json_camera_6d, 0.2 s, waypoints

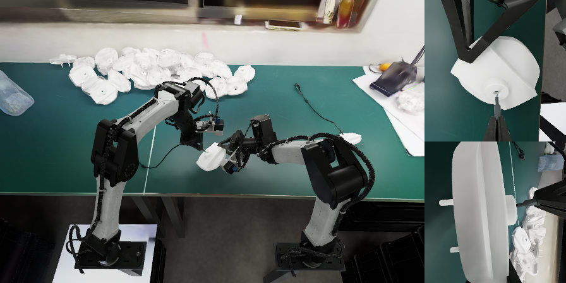R 36 19 954, -81 3 58, -44 -68 -58, 18. L -43 20 916, 36 66 66, 0 70 -71, 3. Camera 880, 0 -56 -83
{"right": {"position": [0.036, 0.019, 0.954], "rotation": [-0.380, 0.728, -0.570, -0.441, -0.685, -0.580], "gripper": 0.018}, "left": {"position": [-0.043, 0.020, 0.916], "rotation": [0.934, -0.256, -0.250, 0.002, 0.703, -0.711], "gripper": 0.003}}

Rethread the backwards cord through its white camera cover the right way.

{"right": {"position": [0.039, 0.026, 0.967], "rotation": [-0.377, 0.692, -0.616, -0.371, -0.722, -0.584], "gripper": 0.006}, "left": {"position": [-0.029, 0.029, 0.932], "rotation": [0.952, -0.226, -0.209, 0.003, 0.686, -0.727], "gripper": 0.000}}
